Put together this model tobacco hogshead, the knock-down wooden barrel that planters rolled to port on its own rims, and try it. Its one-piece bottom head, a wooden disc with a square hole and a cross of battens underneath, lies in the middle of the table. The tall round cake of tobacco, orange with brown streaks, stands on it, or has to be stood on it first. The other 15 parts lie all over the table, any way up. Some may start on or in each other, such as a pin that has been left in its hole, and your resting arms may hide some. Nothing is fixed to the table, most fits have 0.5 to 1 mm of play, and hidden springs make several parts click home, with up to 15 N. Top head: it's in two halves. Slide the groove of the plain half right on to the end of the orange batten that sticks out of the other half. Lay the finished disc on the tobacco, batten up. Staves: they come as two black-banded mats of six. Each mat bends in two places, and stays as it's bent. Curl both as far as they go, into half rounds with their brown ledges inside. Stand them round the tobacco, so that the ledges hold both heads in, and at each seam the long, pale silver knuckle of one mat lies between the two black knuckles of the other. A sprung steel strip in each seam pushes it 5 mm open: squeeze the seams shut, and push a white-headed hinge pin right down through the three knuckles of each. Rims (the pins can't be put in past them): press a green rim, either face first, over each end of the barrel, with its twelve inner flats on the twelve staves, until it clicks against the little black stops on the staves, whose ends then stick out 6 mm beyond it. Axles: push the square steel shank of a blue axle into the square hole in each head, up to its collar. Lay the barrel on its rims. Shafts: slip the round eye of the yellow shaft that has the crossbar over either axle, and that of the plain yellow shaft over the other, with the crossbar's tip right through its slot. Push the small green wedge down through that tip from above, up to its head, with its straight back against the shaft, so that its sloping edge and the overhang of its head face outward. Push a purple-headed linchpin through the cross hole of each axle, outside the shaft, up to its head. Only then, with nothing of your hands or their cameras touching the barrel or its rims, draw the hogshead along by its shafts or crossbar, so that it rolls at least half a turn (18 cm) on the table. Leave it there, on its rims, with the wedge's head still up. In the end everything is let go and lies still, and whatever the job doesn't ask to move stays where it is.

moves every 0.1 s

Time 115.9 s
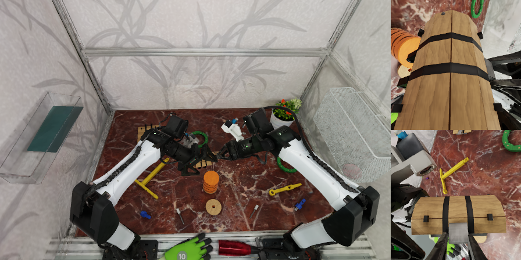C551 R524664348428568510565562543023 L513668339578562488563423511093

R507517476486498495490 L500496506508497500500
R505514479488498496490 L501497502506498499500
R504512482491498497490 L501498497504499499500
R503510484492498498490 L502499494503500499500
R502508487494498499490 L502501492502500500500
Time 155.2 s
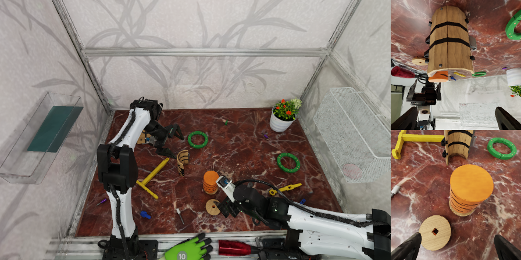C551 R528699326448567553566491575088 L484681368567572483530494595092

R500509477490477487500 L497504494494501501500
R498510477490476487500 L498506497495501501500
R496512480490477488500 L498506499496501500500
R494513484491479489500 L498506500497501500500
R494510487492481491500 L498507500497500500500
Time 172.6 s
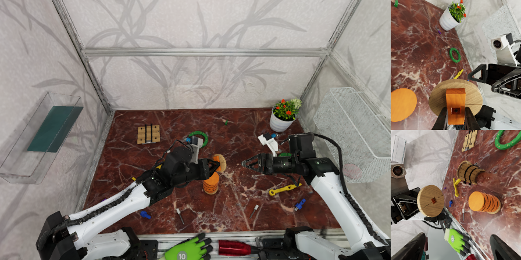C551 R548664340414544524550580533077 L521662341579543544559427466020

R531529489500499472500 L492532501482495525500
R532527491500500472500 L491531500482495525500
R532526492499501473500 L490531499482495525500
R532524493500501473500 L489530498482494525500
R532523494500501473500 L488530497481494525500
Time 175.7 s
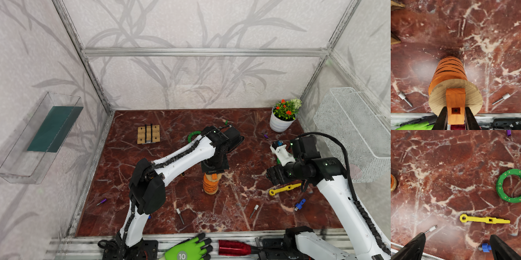C551 R581680341485590542594499534077 L518690345505600503599495511020

L491504493497500504500
L495501496
L498499499
L500497500
L501497501
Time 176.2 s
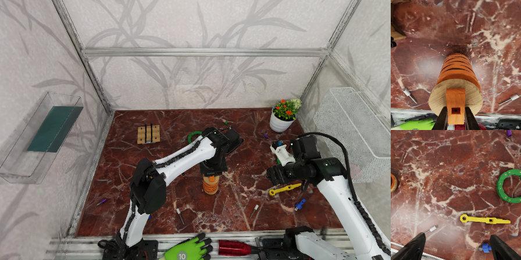C551 R580680340485590542594499535077 L516692343501600500599499511020

L501497501
L501497501
L501497501
L501497501
L501497501
L501497501
L501497501
L501497501
L501497501
L501497501
L501498501
L501500501499499499500
L500503502498498498500
L500506502498498498500
L501508500497498498500
L500507499497498499500
L501504499497498499500
L500504499
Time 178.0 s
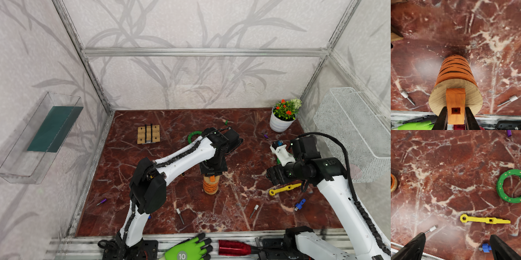C551 R580680340485590542594499535077 L517693344502600501599498512020

L500504499
L500504499
L500504499
L500504499
L500503499
L500503499
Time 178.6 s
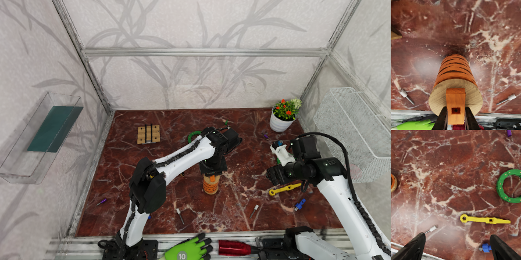C551 R580680340485590542594499535077 L517693344504600499599496513020

L500503499
L500503499
L500503500
L499503500
L499503500
L500503500
L500503500
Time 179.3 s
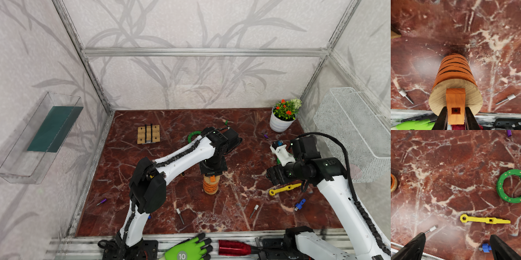C551 R580680340485590542594499535077 L517693343504600499599496513020

L500503500
hold
hold
hold
hold
L499500500
L500501500
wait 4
L500501500501501500514
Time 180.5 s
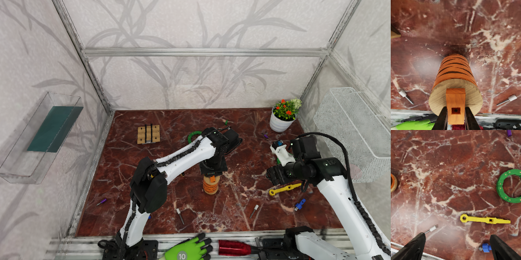C551 R580680340485590542594499535077 L517694343503600498599497513021

L499501500501500500514
L500501500501500500510
hold
L501497501
L500497501
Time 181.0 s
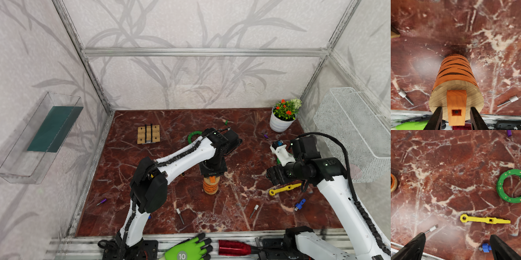C551 R580680340485590542594499535077 L517695343503600498599497513033

L498485501500499499500
L497472502500498499500
L493464504497491497500
L488462506494484495500
L478475508490479495500
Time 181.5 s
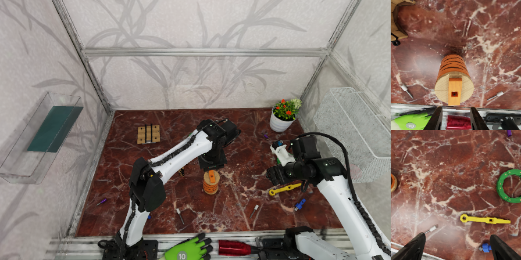C551 R580680340485590542594499535077 L515685347508600499597493522033

L474482508487477495500
L474488508487477494500
L476489509488477492500
L477492510489477491540
L477493510489477490540
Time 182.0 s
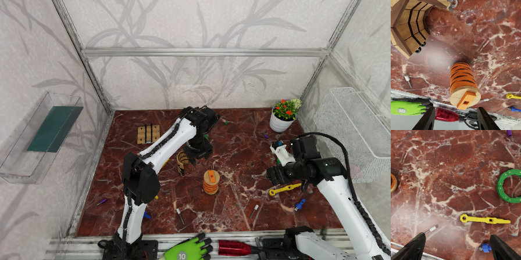C551 R580680340485590542594499535077 L503683354514598490585493552061

L476493509489477490540
L478490510491478489521
L479488511492478488512
L480488511492478488500
L480489512492477488500
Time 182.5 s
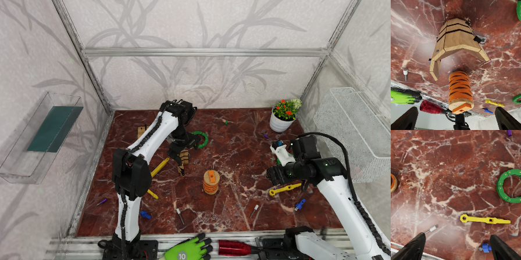C551 R580680340485590542594499535077 L492684360526595485564495576092

L481490512492477488500
L483492511492478488500
L487493510493481489500
L492494508494484490500
L499493503496490492500
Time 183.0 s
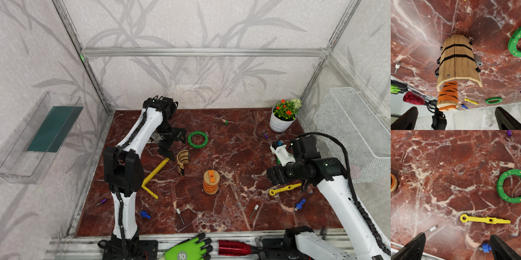C551 R580680340485590542594499535077 L483684366537592486542496591092

L503498500496492493500
L505502499496493493500
L505504499496493493500
L504502501498493493500
L505500502499494494500
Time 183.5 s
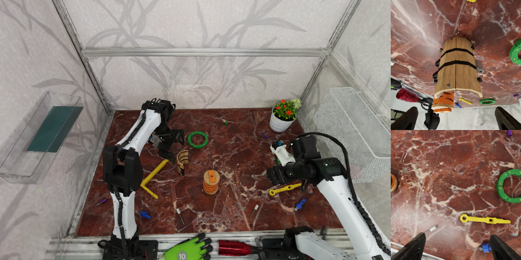C551 R580680340485590542594499535077 L483689366541590485534500594092

L505499502499494494500
L505497502499494494500
L504496500499495494500
L504493499500497494500
L504491498500498495500
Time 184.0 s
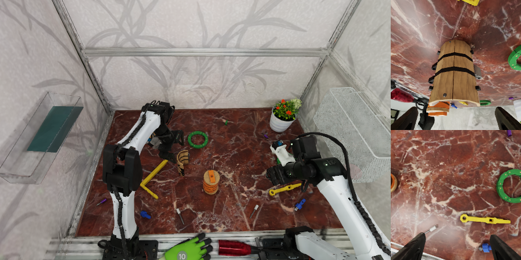C551 R580680340485590542594500535077 L483691367543589486530501595092

L505489498500499495500
L504489497500499495500
L504489497500499495500
L503490497500499496500
L502491497500500497500
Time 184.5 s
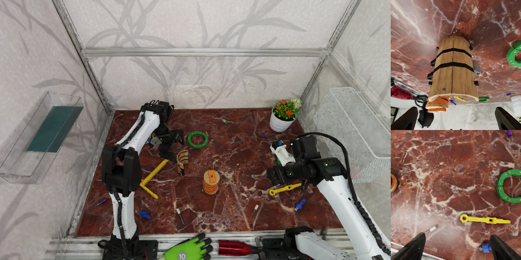C551 R580680340485590542594500535077 L484689367546588487529499596092

L501495498
L501498498
hold
hold
hold
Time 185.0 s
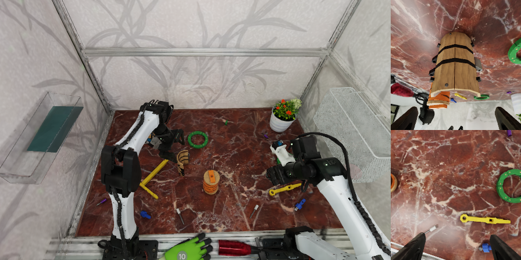C551 R580680340485590542594500535077 L484689366547587486529500596092

hold
hold
L500500502
hold
hold
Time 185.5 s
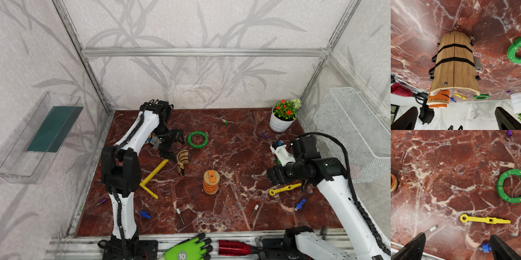C551 R580680340485590542594500535077 L484688367547587487529499596092

L500502501
L500502501
L505510498500499500500
L509518497
L510523495
L512519496
L510511499503498499500
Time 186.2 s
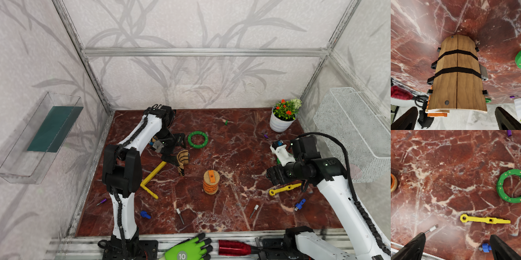C551 R580680340485590542594500535077 L486694365546587485529501596092

L508508500503498499500
L506506500503498499500
L507507499
L507507498
L507507498
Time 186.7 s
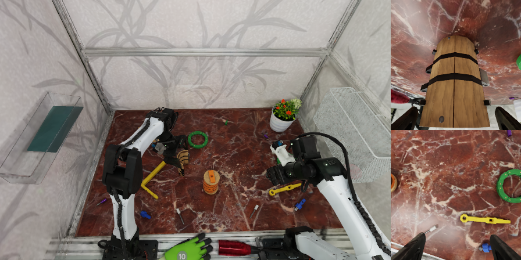C551 R580680340485590542594500535077 L488698365547587487528500596092

L507507498
L505505498
L504504497
L503502498
L502501497
